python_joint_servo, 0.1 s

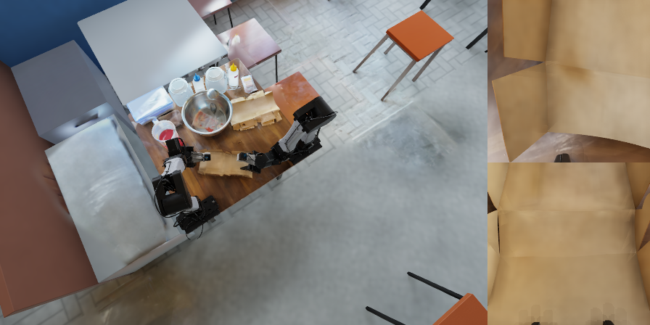R joints 89 91 17 29 27 24, 84 -1 16, 47 63 -63, 80 -60 -1, 41. L joints -15 85 31 -11 22 107, 264 175 21, 29 -46 -84, -72 47 -51, 0. Camera -205 188 1128, 25 -17 -95, -55 -84 0
right.servo_j([1.549, 1.589, 0.299, 0.510, 0.471, 0.419])
right.gripper.move(0.041)
left.servo_j([-0.261, 1.476, 0.546, -0.194, 0.380, 1.863])
left.gripper.move(0.000)

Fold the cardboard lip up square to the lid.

right.servo_j([1.548, 1.597, 0.295, 0.492, 0.460, 0.416])
right.gripper.move(0.040)
left.servo_j([-0.268, 1.485, 0.534, -0.177, 0.371, 1.851])
